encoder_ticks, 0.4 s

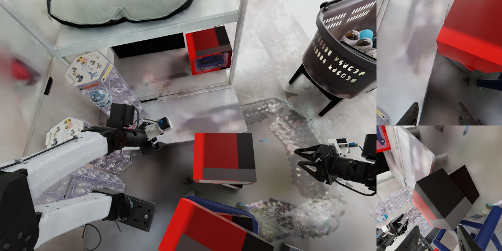R joints -7 101 41 -15 -45 38, 305 -224 307, 26 68 -68, -52 -50 -70, 50. L joints 5 79 29 -19 28 55, 261 254 318, 36 -43 -83, -81 -58 -5, 50. Camera 95 24 916, 36 22 -90, 26 -96 -13
1974,3193,2509,1879,1536,2482,50,2105,2948,2380,1835,2364,2671,50

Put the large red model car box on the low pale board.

2018,3511,2454,2378,1359,2757,51,2049,3205,2265,2236,2449,2845,50
